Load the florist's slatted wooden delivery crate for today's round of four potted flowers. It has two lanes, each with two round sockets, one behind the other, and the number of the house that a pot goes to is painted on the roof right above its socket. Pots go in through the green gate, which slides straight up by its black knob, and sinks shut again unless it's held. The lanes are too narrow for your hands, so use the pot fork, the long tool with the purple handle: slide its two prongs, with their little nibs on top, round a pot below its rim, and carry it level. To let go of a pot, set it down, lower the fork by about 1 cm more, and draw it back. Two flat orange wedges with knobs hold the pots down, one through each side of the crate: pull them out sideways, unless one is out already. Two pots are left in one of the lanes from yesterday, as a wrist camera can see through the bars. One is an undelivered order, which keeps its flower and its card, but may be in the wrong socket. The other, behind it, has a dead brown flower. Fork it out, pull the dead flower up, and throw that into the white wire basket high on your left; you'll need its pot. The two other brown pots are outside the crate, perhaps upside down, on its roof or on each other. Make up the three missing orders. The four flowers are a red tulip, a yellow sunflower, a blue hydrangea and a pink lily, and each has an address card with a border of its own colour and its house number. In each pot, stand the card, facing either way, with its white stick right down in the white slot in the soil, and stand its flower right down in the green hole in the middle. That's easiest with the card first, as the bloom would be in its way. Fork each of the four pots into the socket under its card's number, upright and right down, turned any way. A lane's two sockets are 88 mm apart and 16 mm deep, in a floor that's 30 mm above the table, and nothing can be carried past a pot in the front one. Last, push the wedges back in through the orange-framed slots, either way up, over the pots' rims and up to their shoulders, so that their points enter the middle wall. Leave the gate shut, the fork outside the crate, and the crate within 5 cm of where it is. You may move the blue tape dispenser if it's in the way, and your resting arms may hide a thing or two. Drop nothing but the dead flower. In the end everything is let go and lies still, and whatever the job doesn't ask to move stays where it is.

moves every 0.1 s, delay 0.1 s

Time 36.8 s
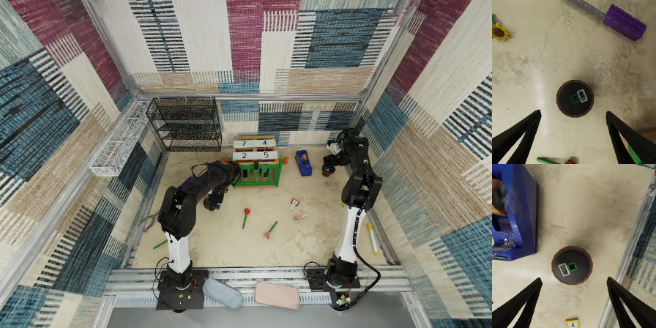C550 R615706415495596527598499522092 L455703364458591505512500599092

R498524504498502499500
R498523503497502500500
R497521503497502500500
R497520503
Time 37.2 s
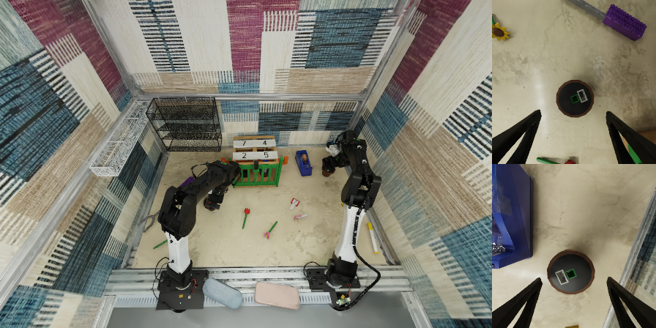C550 R615710415494596526598500521092 L455703364458591505512500599092

R497520503
R497518502
R497516501
R497514502
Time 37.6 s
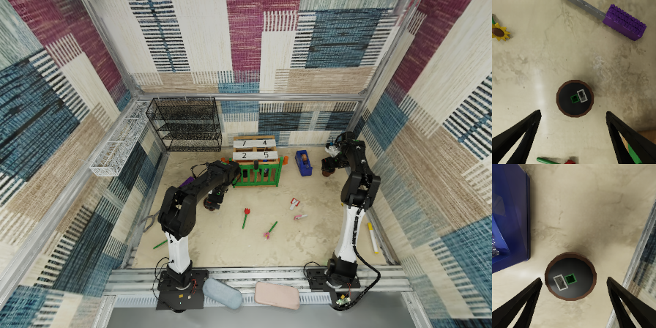C550 R615711416494596527598500521092 L455703364458591505512500599092

R497514501
R497514500497501499500
R497514500497501499500
R498513500497501499500
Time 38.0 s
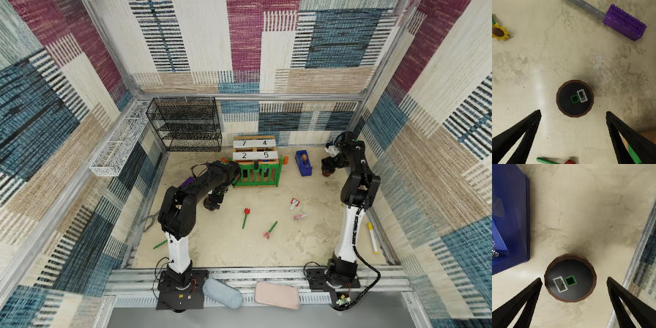C550 R615712416495596526598500521092 L455703364458591505512500599092

R500509499
R501504499
R502499500
R501498500
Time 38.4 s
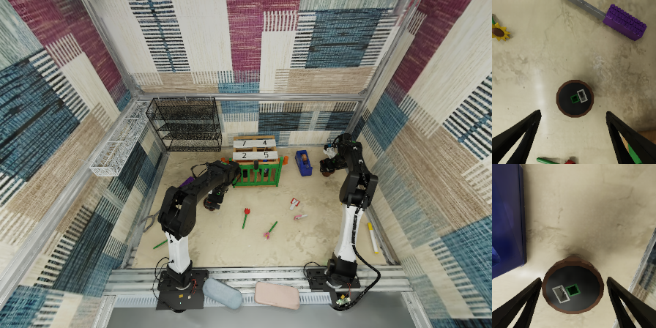C550 R614715416495597524598500520092 L455703364458591505512500599092

R501498500
R500498500
R500498500
R500498500
R500498500
R500498500
R500498500
R500498500
R500498500500500500460
R500497500501500500460
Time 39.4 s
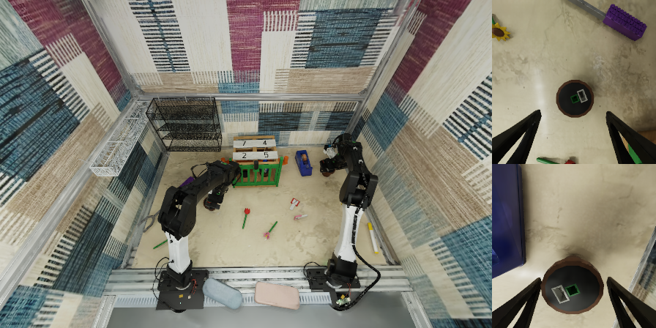C550 R615716416496597524598500520074 L455703364458591505512500599092

R500497500501500500460
R500498500501500500460
R500498501500500500460
R500498501500500500460
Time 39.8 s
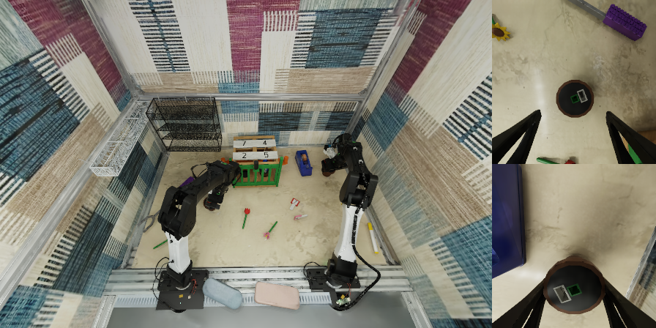C550 R615716416496597524598500520072 L455703364458591505512500599092

R500485500502504500490
R501472500503508500490
R496469487503515500490
R491466473502520500490
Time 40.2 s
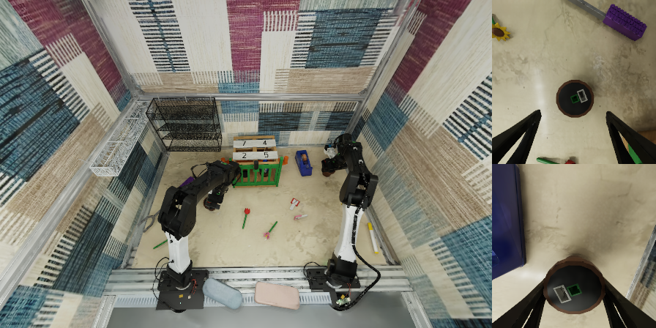C550 R615715415496597523599500514072 L455703364458591505512500599092

R490468474503517499490
R489470481505519499490
R491479484506522498490
R490487478503526499490
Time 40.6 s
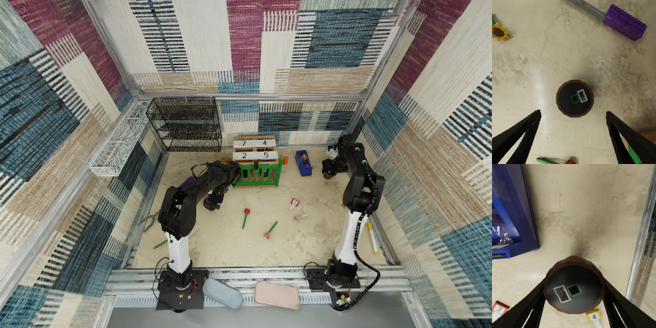C550 R610708404500597523600500496072 L455703364458591505512500599092

R490487477503528499490
R491484484505529499490
R492484485505529498490
R493486488505529498490
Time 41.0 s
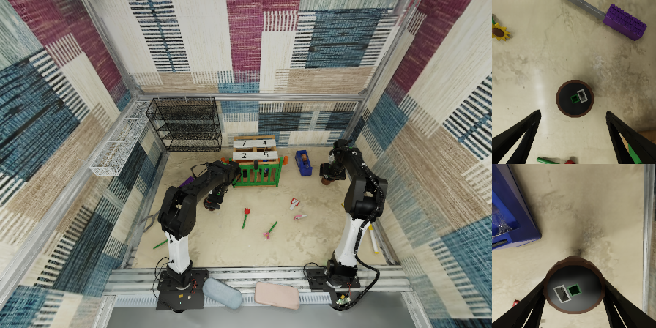C550 R605707396506598520596500471072 L455703364458591505512500599092

R494489488504530498490
R494492490504530498490
R495493491504530498490
R495494494503530498490
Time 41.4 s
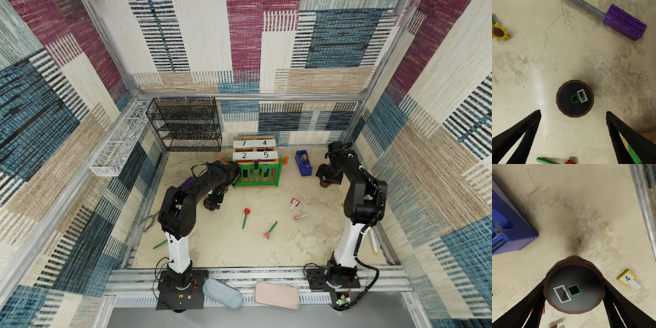C550 R601707392512598518585499447072 L455703364458591505512500599092

R496495495503530498490
R496497496503530498490
R496500496502530498490
R496504500501530498490
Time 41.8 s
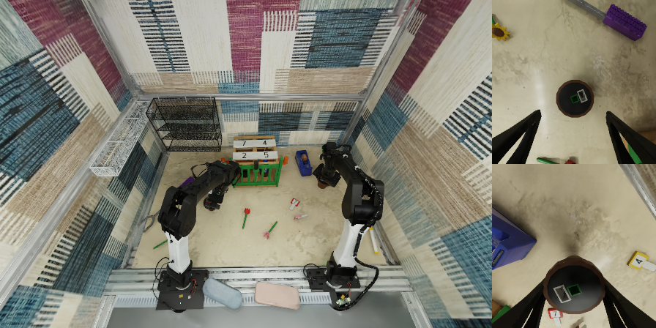C550 R598707391516597517568501426072 L455703364458591505512500599092

R496508504500529497490
R497511510499525497490
R499513512499520497490
R501511510499515497490
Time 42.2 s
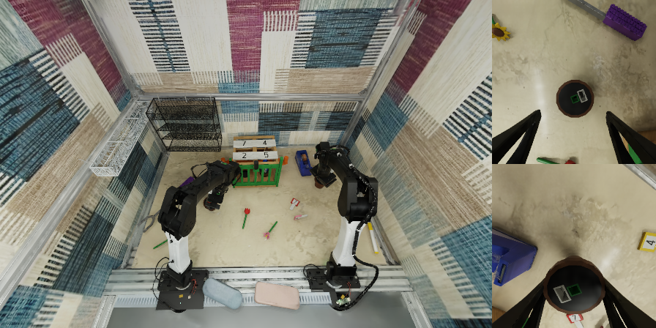C550 R595710394520597513548502413072 L455703364458591505512500599092

R503507507500511497490
R503506503499507497490
R503507501499504497490
R503510501498503497490
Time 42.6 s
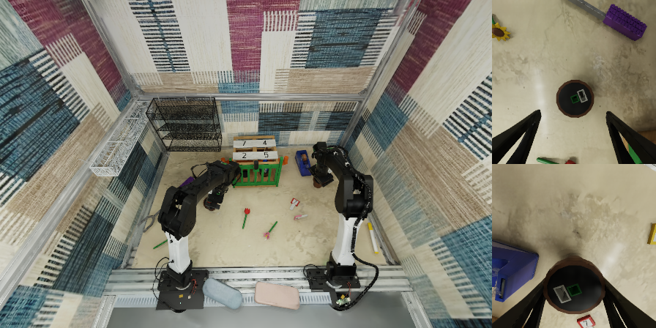C550 R595712395521597512541502409072 L455703364458591505512500599092

R503512500498502497490
R503514500497502496490
R503512499497501496490
R503511498497501496490
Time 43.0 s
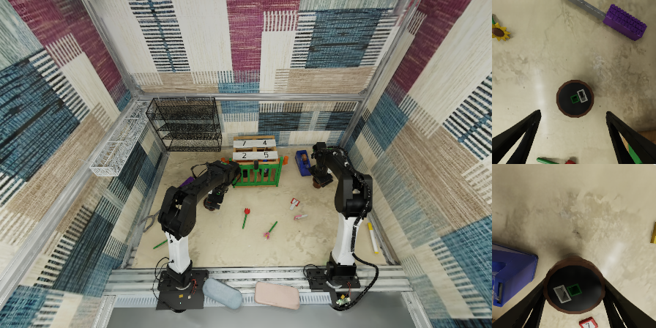C550 R595713396521597511540502408072 L455703364458591505512500599092

R504509499498500497490
R504508499498500497490
R504508498498500497490
R504507498497500497490
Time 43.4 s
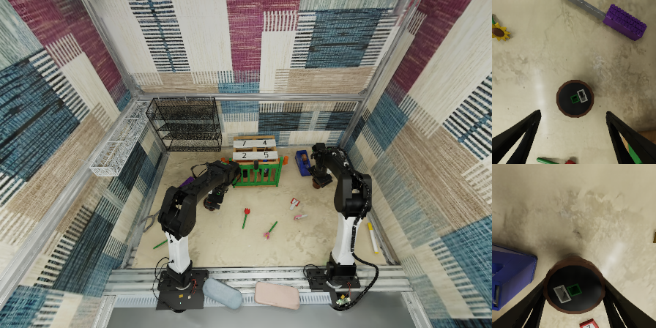C550 R595714396521597511540502408072 L455703364458591505512500599092

R504507497497500497490
R502505498498500498490
R501501499
hold
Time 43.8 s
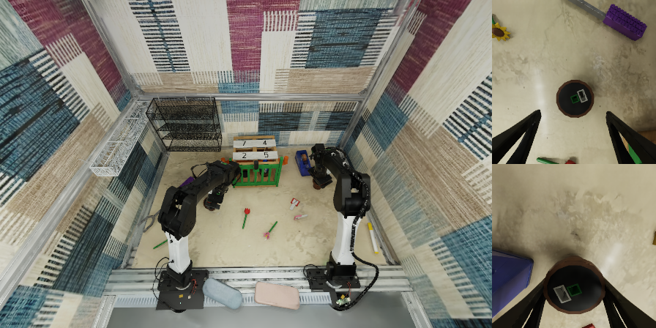C550 R596716396523597510539500408072 L455703364458591505512500599092

hold
hold
R500500499499500500522
R500500499499500500522
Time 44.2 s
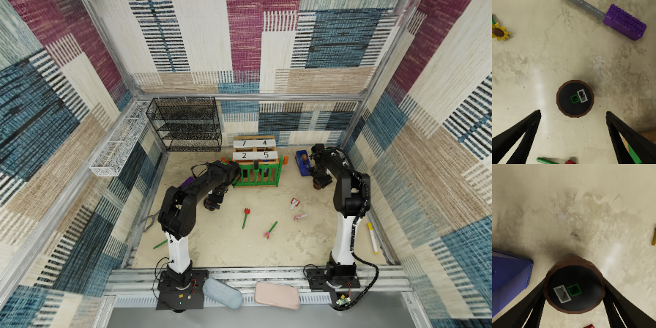C550 R596716395524597510539499408073 L455703364458591505512500599092

R500500499499500500520
hold
R500498501
R499497502
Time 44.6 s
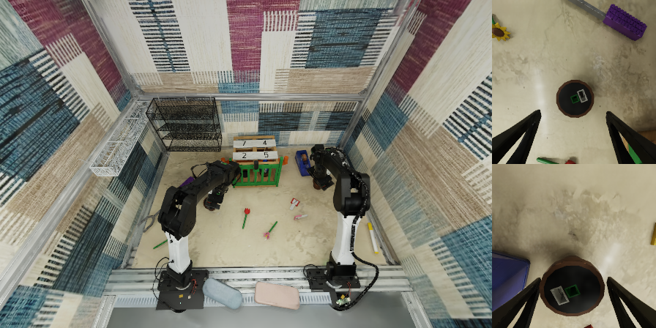C550 R596716395524597508539498408092 L455703364458591505512500599092

R498492499
R496486496500500500500
R495478497
R494470498501499500500
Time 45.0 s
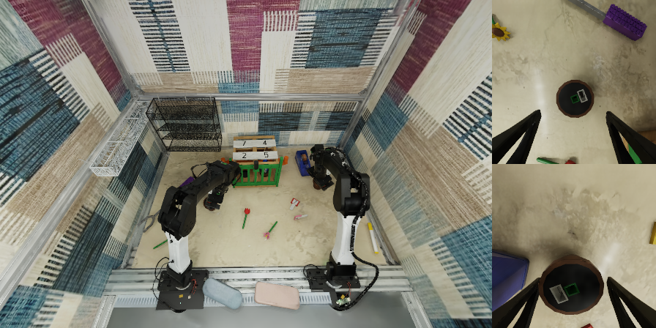C550 R595715394524597506540496408092 L455703364458591505512500599092

R492459499504494500500
R491453497505489499500
R491454493507482499500
R492455493508477498500
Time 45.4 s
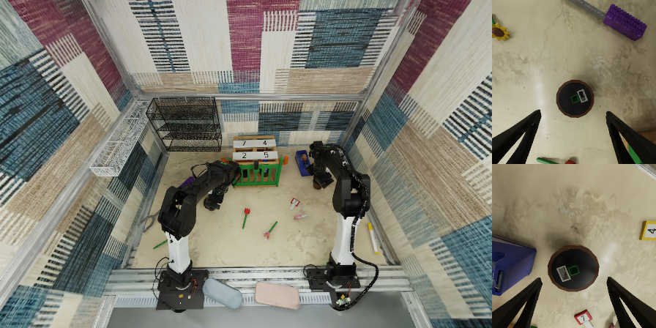C550 R592707393524597509547497412092 L455703364458591505512500599092

R494464495508475498500
R494475499507473498500
R494482506507473498500
R494484509507472499500
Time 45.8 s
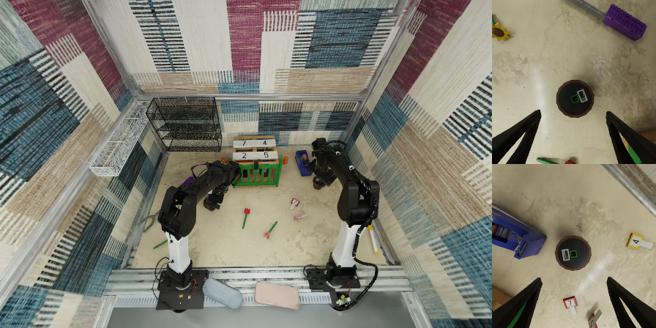C550 R591700391523596518566498425092 L455703364458591505512500599092

R492483514508471499500
R491481516509471500500
R490482520510471500500
R490483522510471500500
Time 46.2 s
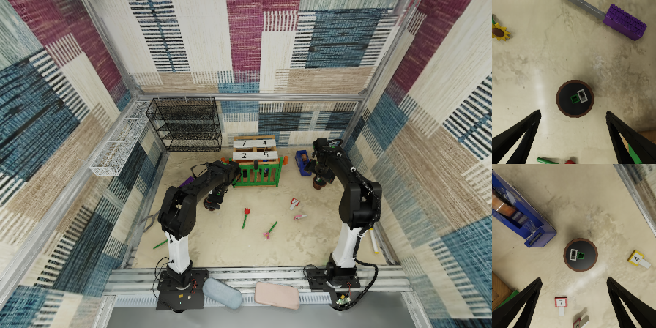C550 R589698394519595526583499445092 L455703364458591505512500599092

R490485525510471500500
R490486527510471500500
R491488531510471500500
R491489536510471500500
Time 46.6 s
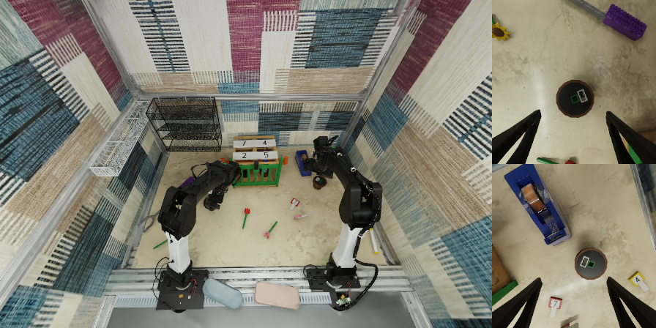C550 R587697399512593534595499469092 L455703364458591505512500599092

R490493542509471500500
R490498544508471500500
R491500545508474500500
R492500542508478501500
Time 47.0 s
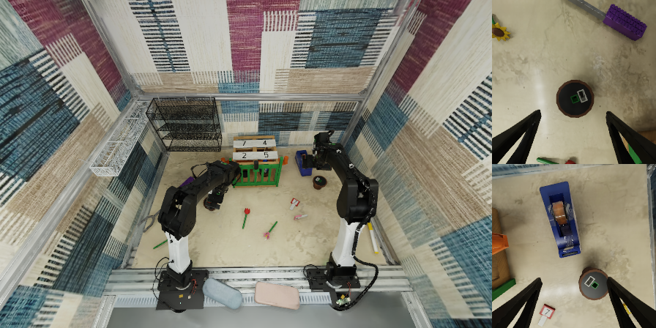C550 R585698410504592539600498493092 L455703364458591505512500599092

R494497538509482502500
R495495531508486502500
R496497525507490502500
R496499521506493502500
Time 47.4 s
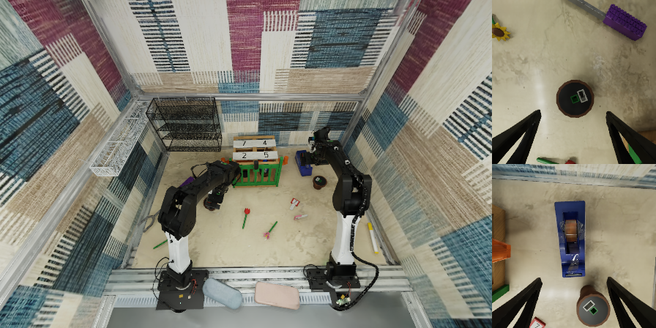C550 R584700418500591542600498507092 L455703364458591505512500599092

R496502517505494503500
R497502516505495503500
R497500516506496503500
R497498517506496503500
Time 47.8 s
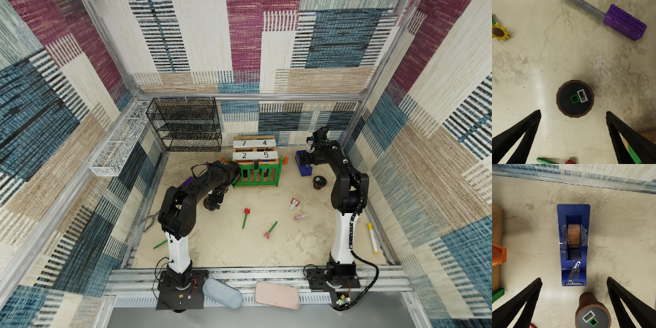C550 R584703420498591541599497510092 L455703364458591505512500599092

R498498518506497503500
R498497517506497503500
R498496514506497503500
R498494512506498503500
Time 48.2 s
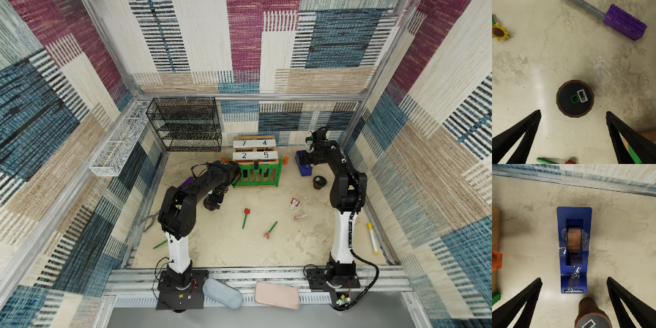C550 R584705422498591541599497511092 L455703364458591505512500599092

R498493511506498503500
R498493510505498503500
R498493510505498503500
R499494508504498503500
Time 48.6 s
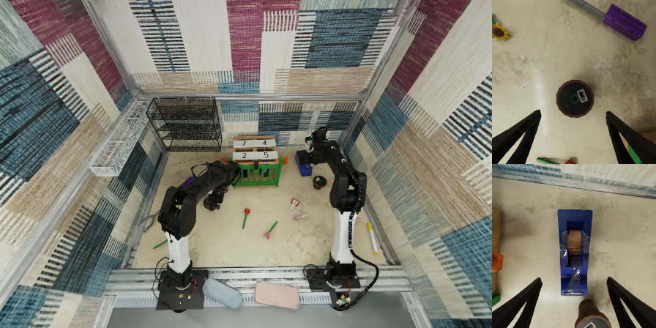C550 R583704423497590543599498512092 L455703364458591505512500599092

R500495507503499502500
R500497504
R499499502
hold
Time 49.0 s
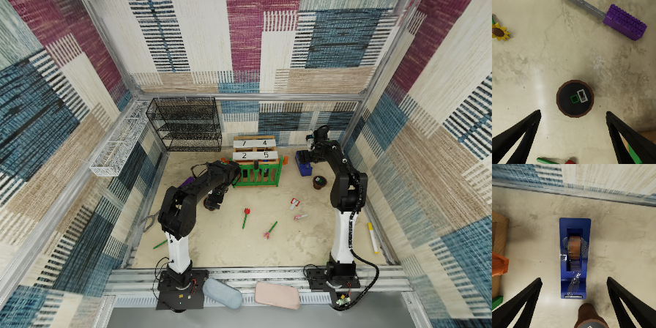C550 R583703425495589546599499513092 L455703364458591505512500599092

R500502499
R500502499
hold
hold
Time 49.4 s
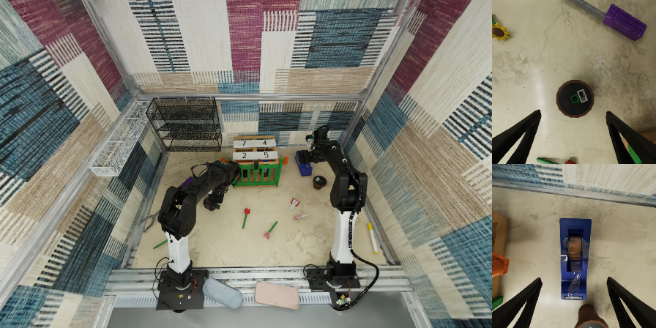C550 R583703425495589546599499513092 L455703364458591505512500599092

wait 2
R498507505
R496514511501500500500
R495524515
R496527516
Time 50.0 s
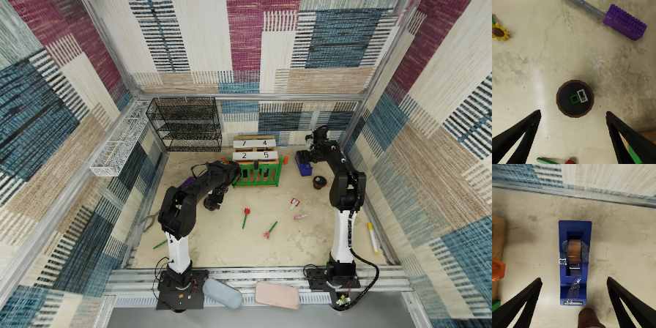C550 R583707427495589546599499513092 L455703364458591505512500599092

R498519513
R497512513
R497507512503501500500
R497507513503501500500
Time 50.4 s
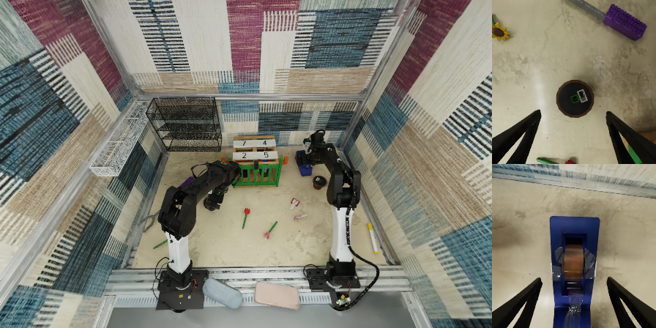C550 R584714430495589545599500513092 L455703364458591505512500599092

R497508509
R497508507
R497507506
R497506507
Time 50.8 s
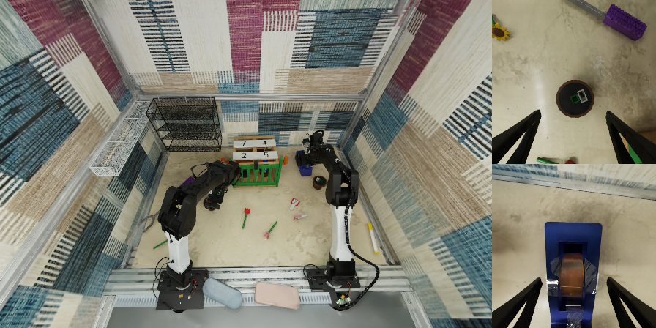C550 R584717432495589545599500513092 L455703364458591505512500599092

R496507506
R496508506
R496506505
R497503504
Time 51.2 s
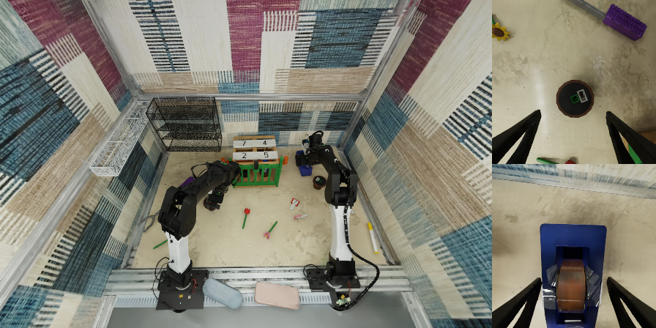C550 R583719433495589545599499513092 L455703364458591505512500599092

R497500504
R497498503
R497499503
R498500502
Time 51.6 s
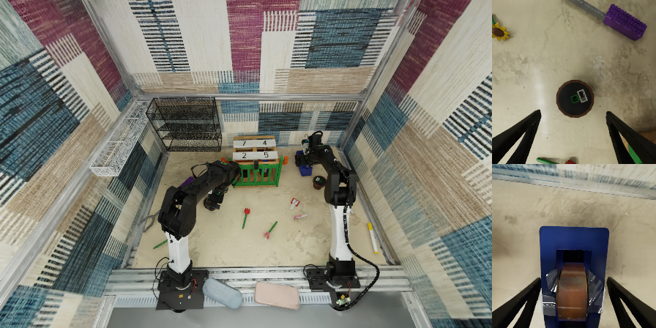C550 R583719434494588546599500513092 L455703364458591505512500599092

hold
hold
hold
hold
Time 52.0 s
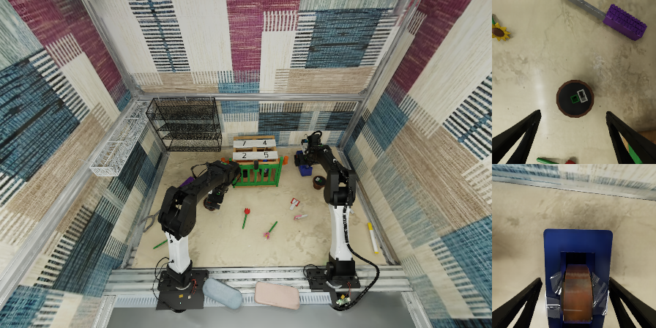C550 R582719434495588546599500512092 L455703364458591505512500599092

hold
hold
R500500500499500500460
R500500499499500500460
R501501498499500500460
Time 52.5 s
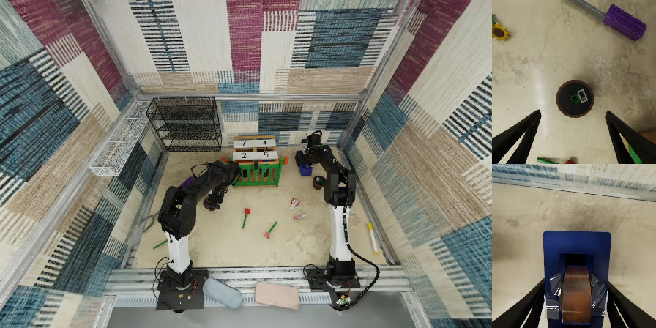C550 R582719435495588547599499512062 L455703364458591505512500599092

R500502497499500500460
R500502497499500500460
R500502497499500500460
R500493494497500500490
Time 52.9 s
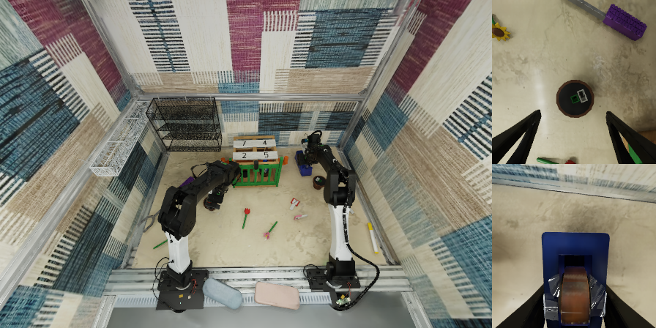C550 R582719435495588547599499512062 L455703364458591505512500599092

R500485491496500500490
R511474493497502500490
R522464497499503500490
R534462504502505500490
R544461510506507500490
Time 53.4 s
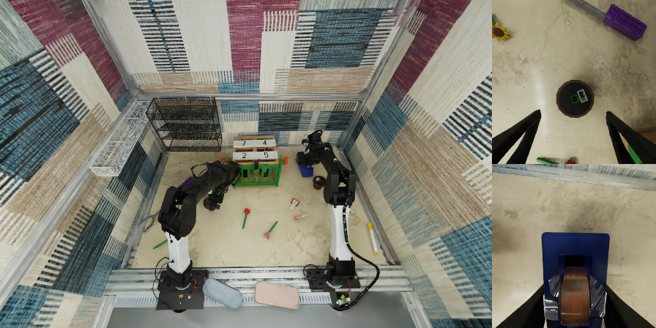C550 R585716431496592539599500510062 L455703364458591505512500599092

R542465511507506500490
R542471511507506500490
R539475512507505500490
R531477512508503500490
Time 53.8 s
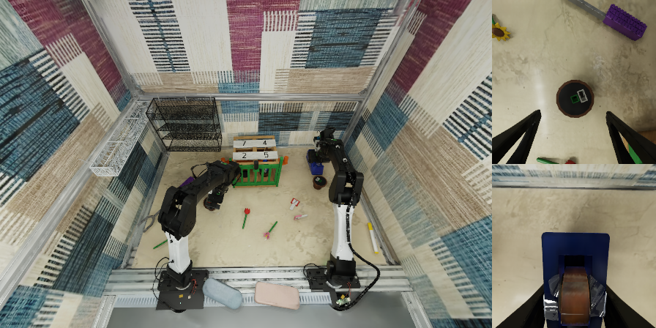C550 R600713431500592540600500500062 L455703364458591505512500599092

R533479513509503499490
R538479514509504499490
R534479516510503499490
R535482517510504499490
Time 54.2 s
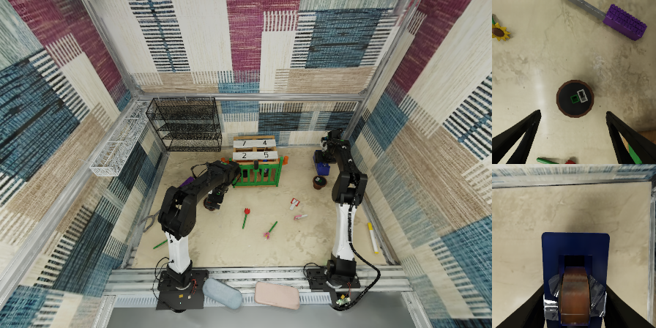C550 R611715432503592539600500494062 L455703364458591505512500599092

R532484515510503499490
R528484517511502499490
R521480517511501499490
R517484517511500498490
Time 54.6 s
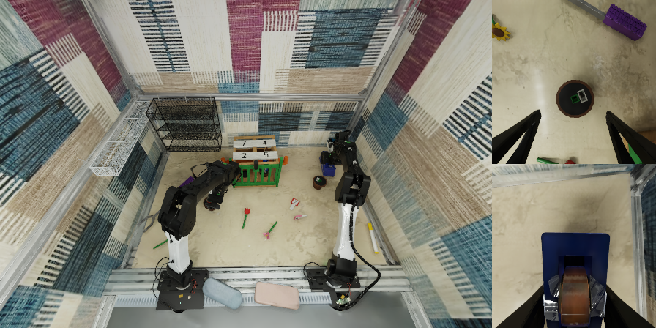C550 R619718432505592540599500489062 L455703364458591505512500599092

R514487517510500498490
R512490515509500498490
R511492514508499498490
R510494512507499499490
